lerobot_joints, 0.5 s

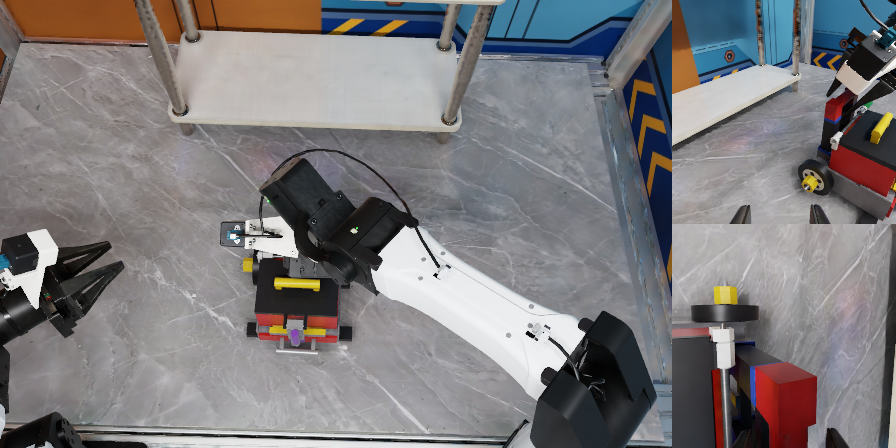R joints 49 96 80 -42 8 -47, 297 1 156, 45 29 -84, 88 -1 47, 39. L joints 26 41 21 -6 75 26, 230 234 206, 63 -77 -11, -78 -63 -1, 31. Camera -43 -40 890, 43 -1 -90, 2 -100 2
{"right_j1.pos": 49.2, "right_j2.pos": 95.6, "right_j3.pos": 79.7, "right_j4.pos": -41.9, "right_j5.pos": 8.5, "right_j6.pos": -46.9, "right_grip.pos": 41, "left_j1.pos": 26.3, "left_j2.pos": 41.1, "left_j3.pos": 20.9, "left_j4.pos": -5.8, "left_j5.pos": 75.5, "left_j6.pos": 25.9, "left_grip.pos": 32}

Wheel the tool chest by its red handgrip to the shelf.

{"right_j1.pos": 48.8, "right_j2.pos": 95.7, "right_j3.pos": 79.3, "right_j4.pos": -41.5, "right_j5.pos": 7.8, "right_j6.pos": -47.1, "right_grip.pos": 42, "left_j1.pos": 26.3, "left_j2.pos": 41.1, "left_j3.pos": 20.9, "left_j4.pos": -5.8, "left_j5.pos": 75.5, "left_j6.pos": 25.9, "left_grip.pos": 33}
